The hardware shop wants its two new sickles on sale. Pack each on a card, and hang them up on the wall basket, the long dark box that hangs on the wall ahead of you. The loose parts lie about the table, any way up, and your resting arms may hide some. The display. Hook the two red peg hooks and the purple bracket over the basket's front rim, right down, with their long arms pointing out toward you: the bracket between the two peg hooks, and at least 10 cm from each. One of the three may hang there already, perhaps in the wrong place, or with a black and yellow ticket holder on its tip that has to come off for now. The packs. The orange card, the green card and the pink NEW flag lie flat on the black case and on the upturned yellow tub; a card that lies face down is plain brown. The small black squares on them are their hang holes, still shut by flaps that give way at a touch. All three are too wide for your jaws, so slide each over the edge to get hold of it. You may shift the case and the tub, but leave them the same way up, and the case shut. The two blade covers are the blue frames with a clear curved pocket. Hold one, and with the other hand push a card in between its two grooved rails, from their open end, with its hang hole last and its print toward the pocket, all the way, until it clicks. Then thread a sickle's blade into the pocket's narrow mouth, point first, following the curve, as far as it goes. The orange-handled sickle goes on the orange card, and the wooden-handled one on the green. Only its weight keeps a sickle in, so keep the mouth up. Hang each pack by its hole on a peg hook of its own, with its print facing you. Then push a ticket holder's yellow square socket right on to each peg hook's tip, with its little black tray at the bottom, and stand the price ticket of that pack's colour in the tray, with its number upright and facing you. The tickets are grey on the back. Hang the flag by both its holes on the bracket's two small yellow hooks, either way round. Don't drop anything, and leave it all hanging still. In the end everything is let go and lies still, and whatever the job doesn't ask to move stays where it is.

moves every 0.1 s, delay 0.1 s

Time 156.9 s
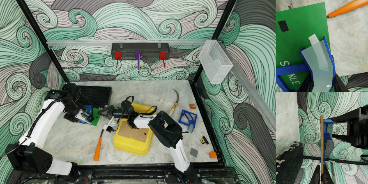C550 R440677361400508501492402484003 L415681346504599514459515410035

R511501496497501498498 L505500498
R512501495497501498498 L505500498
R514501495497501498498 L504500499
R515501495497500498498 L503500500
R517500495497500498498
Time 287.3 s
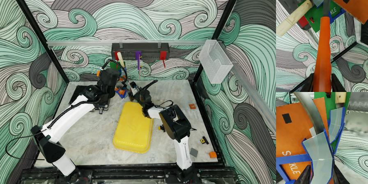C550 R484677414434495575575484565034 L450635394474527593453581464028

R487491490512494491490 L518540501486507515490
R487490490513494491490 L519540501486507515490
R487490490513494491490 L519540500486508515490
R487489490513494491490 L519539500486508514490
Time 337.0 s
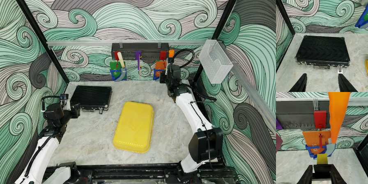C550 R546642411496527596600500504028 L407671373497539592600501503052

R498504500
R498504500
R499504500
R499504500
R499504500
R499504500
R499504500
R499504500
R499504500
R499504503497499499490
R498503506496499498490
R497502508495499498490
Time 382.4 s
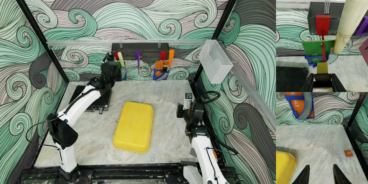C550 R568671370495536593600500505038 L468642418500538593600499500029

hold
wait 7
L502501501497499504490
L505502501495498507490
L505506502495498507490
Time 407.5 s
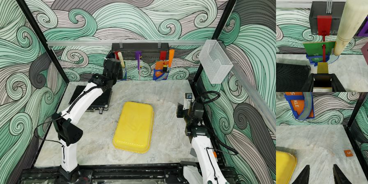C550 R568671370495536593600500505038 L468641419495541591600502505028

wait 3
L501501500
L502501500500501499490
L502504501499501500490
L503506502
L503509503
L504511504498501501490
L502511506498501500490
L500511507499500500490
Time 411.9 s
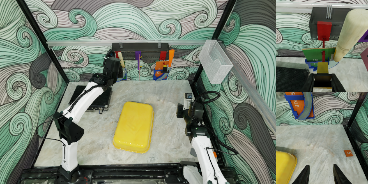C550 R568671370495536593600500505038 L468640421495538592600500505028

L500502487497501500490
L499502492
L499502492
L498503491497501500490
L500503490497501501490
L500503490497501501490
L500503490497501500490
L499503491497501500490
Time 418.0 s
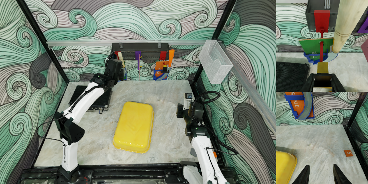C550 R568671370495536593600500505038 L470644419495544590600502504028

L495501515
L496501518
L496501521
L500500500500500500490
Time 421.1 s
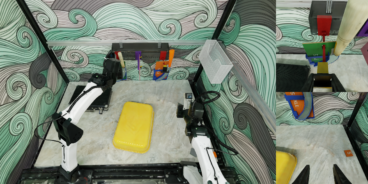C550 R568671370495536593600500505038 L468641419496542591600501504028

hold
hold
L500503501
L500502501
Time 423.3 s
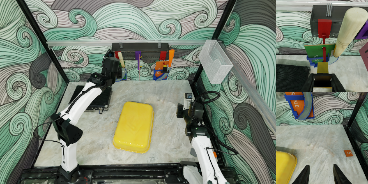C550 R568671370495536593600500505038 L468639419496541591600500504028

L500504501
L500503501
hold
hold
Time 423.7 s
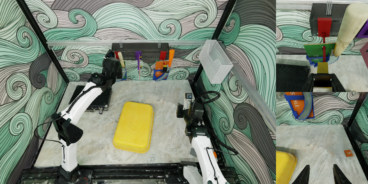C550 R568671370495536593600500505038 L468640419496541591600501504028

hold
L502502499
L503504498
L502504499
L503504499
L503502499
L503502499
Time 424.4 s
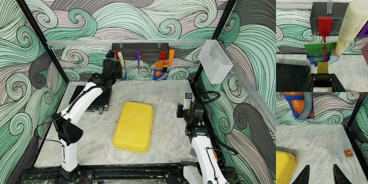C550 R568671370495536593600500505038 L468641419495542591600501505028

L503502499
L503502499
L503501499
L503498499
L501497499
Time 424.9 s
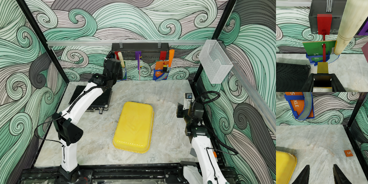C550 R568671370495536593600500505038 L468642419495542590600502504028

L500496499
L499497499
L499496499
L499496499
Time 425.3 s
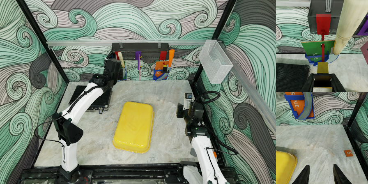C550 R568671370495536593600500505038 L469642419495542591600501505028

L499497499
L499497499
L499497499
L499497499
L499497499
L499497499
L499497499
L499497499
L499497499
L499497499
L499497499
L499497499
R475495510500492509500 L499497499
R450490519500485518500 L499497499
R429484527501480526500 L499498499
R421478528503478530500
R421473528504478532500
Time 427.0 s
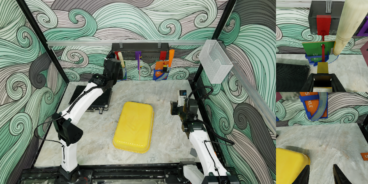C550 R552671377474536589596519520038 L469641419495541591600501505028

R422470528504478534500
R421468529505478535500
R420466528505478535500
R420464527505477535500
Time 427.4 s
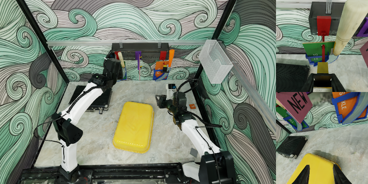C550 R528668387447524581580547538038 L468641419495541591600501505028

R420461526506477535500
R422460525507477535500
R422459523507476535500
R447465514506483526500
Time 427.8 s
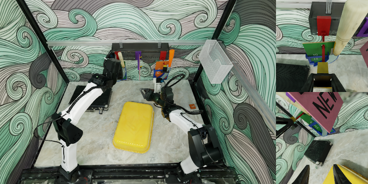C550 R503665397426503568551569552038 L468641419495541591600501505028

R472470504506489517500
R491474496505494510500
R497480498505497506500
R497487499503498503500
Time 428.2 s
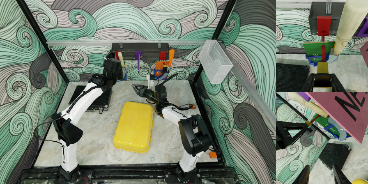C550 R495660398421491561537573558038 L468641419495541591600501505028

R498491499502498502500
R498493500
R499497500
hold
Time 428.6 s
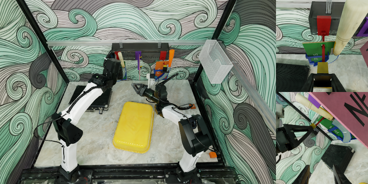C550 R494657398421488560534572560038 L468641419495541591600501505028

R500502501
R501503501
R501503501
R501503501
R501503501
R501503501
R501503501
R500503501
R500503501
R500503500
R500502500
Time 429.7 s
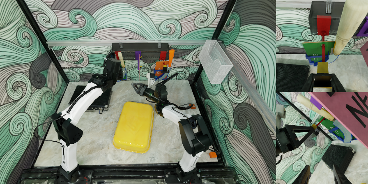C550 R495657398420488559534572560038 L468641419495542591600501505028

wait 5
L502503501499501500490
L503505501
L505507501498502501490
L505508501498502501490
L505508501
L504508501
L504508501
L504507501
L504506501
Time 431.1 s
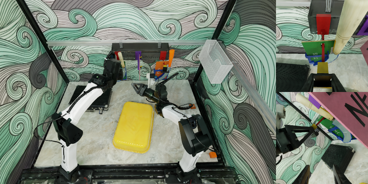C550 R495657398420489560534573560038 L469642418496542591600501504028

L504506502
L504506501
L503505501
L503505501
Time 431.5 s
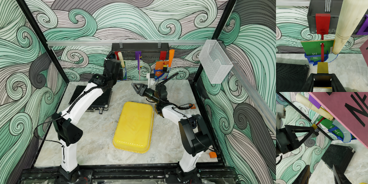C550 R495657398420489560534573560038 L469642418496543590600501504028

L502504502
L502504502
L502504502
L502504501
L501502501
hold
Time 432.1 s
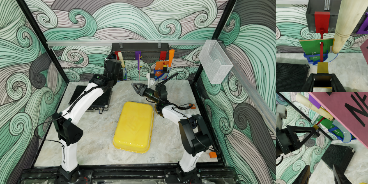C550 R495657398420489560534573560038 L469643419496543590600501503028

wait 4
L501500500500501500490
L503502500500501501490
L502501500
L501500500
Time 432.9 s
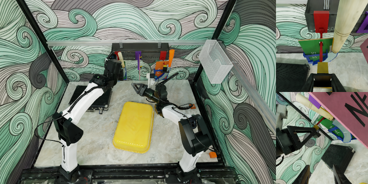C550 R495657398420489560534573560038 L470644419497543590600502502028

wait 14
L498498501
L495496501
L494495501
L494493501
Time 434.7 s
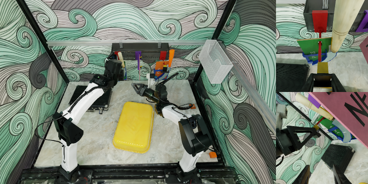C550 R495657398420489560534573560038 L470644419497543590600503502028

L495493500
L495494500
L495497500
L495499500
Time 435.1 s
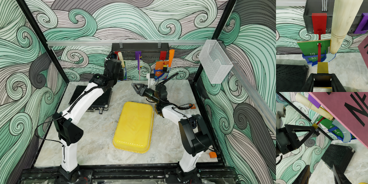C550 R495657398420489560534573560038 L470643419498543590600502501028

L495499500
L495499500
L497499500
hold
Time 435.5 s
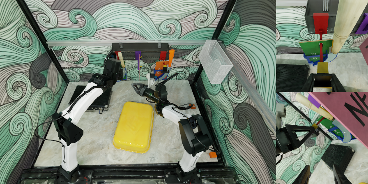C550 R495657398420489560534573560038 L469642419498543590600502501028

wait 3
L500502500
L499502501
L499503501
L499503501
L499503502
L499503503
L500503503
L500503502
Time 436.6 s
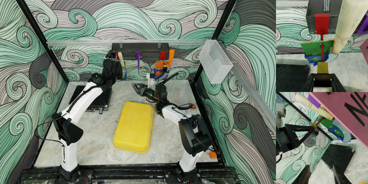C550 R495657398420489560534573560038 L469642419498543590600503501028

L501502502
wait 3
L500500502
L500500504
L500500505
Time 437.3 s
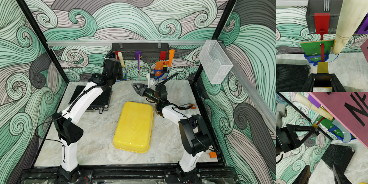C550 R495657398420489560534573560038 L469643419498544590600503501028

L501500505
L501500506
L500501506
L500501506
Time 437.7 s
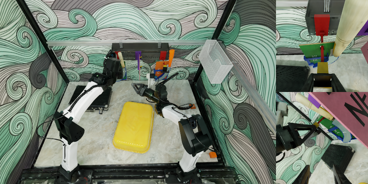C550 R495657398420489560534573560038 L469643422497543590600502502028

L500501505
L500501504
L500501504
L500501506
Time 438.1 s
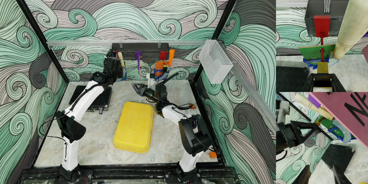C550 R495657398420489560534573560038 L469643423497543590600503502028

L500502506
L500500500
hold
hold
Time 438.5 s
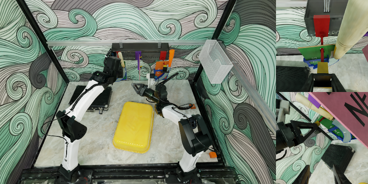C550 R495657398420489560534573560038 L469643423497544590600503502028

hold
R519513486493503494500 L500501500500500500521
R538526471485506489500 L500501501500500500521
R554534458479508484505 L500501501500500500519
R558534455478509482505
R556543453475508481505 L501494484
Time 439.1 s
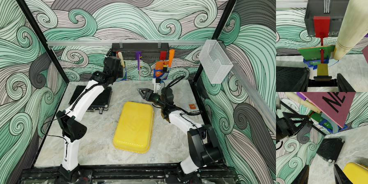C550 R510662387425506566547575546042 L469642423497543590600503502047

R555556452470507480500 L502487468
R556564450467507479500 L479483463
R556564446466507479500 L455477461500499499500
R556563441466506479506 L436481466501499497500
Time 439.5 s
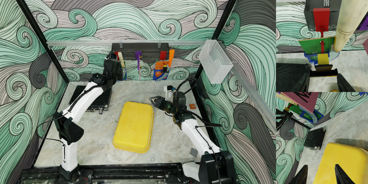C550 R528673374436535569564573522045 L466646415497548588600506500047

R556562439467506480506 L426481474504499496500
R557560437467506480506 L428490473505500496500
R557558436467506480500 L438496470505502496500
R556555434467506480500 L448503465506504497500
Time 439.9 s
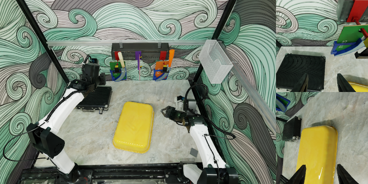C550 R548686359453564561578562495053 L438648407493549587600504506047

R556552433467505481500 L453505463507505497500
R555550432468505481505 L457509459508505497500
R555547431468504481505 L461511458509505498500
R554546432468504481505 L467516456510505499500
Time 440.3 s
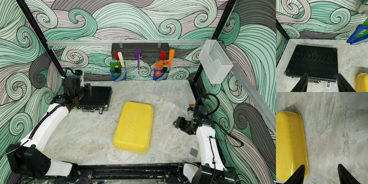C550 R567699342473586544586541472057 L419658393493549587600502507047

R555545433468504482500 L472520456510505499500
R555544433468504482505 L477524456511505500500
R556541435468504482500 L480527457511505501500
R537527452476501488500 L491511473510506501500
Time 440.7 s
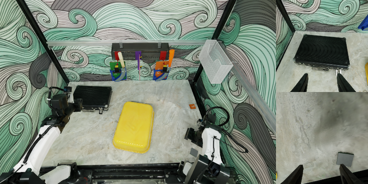C550 R586712324494598520588515455063 L407672376493546589600501508047

R519513472485498493500 L501494490509506501500
R507504487492496496500 L507481503508506501500
R501502491494497499500 L507483504506504500500
R498502491495498501500 L506487502504503500500
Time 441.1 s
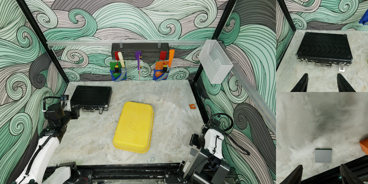C550 R591714320501599511589504454063 L406674373495542591600501505047

R496502492495499502500 L505489501504502500500
R496502492496500502500 L503489501503501500500
R496502493496500502500 L502490500
R496501495497500502500 L501492500
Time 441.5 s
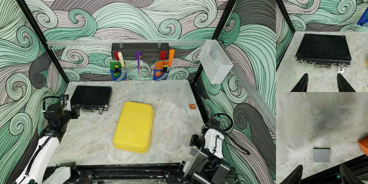C550 R591715319501600509589504455063 L407673373496541591600501504047

R497501497 L501493500
R498500499 L501495500
L501497500
hold
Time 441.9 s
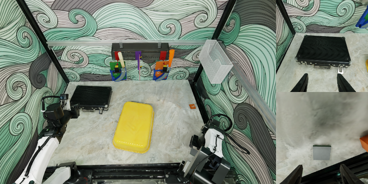C550 R590715317499600506589504455063 L407671374496539592600501503047

hold
hold
L499502499
hold
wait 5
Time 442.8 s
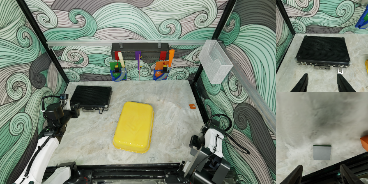C550 R590715317499600506589504455063 L407671374497539592600501503047

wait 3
R502509501501502499500
R502517500502503499500
R501519500502504499500
R500520498501504500500
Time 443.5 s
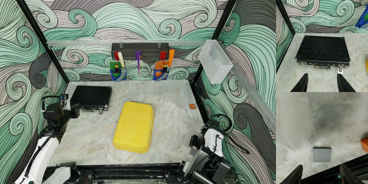C550 R590718317499600507589504454063 L407671373497539592600501503047

R502518500501503499500
R502517500501503499500
R501516499501503499500
R501514499
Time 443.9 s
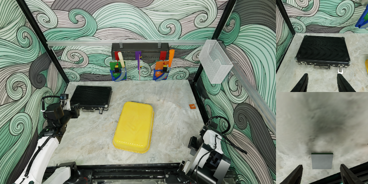C550 R590722318500600507588504452063 L407671373497539592600501503047

R501514499
R500514499
R500513498
R500510498
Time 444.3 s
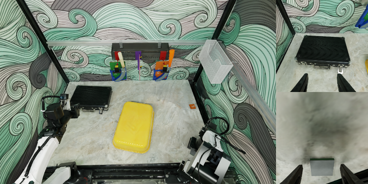C550 R591725318500600508588503452063 L407671373497539592600501503047

R500507498
R499505498
R499505497
R498505496
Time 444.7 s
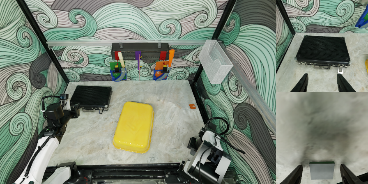C550 R591726319501600508587503452063 L407671373497539592600501503047

R498505496
R498504496
R498504496
R498504496500500501460
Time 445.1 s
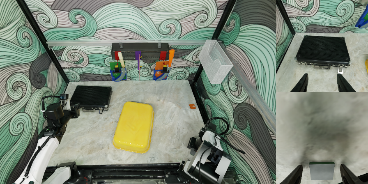C550 R591726319501600508587503452063 L407671373497539592600501503047

R498504496500500501460
R499504496499500500460
R500504496499500500460
R500503496499500500460
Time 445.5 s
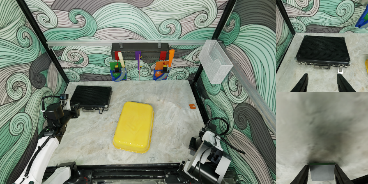C550 R591726319500600509587505451042 L407671373497539592600501503047

R500503496499500500460
R499492495
R499481495
R499470496
R501461499
R502470499
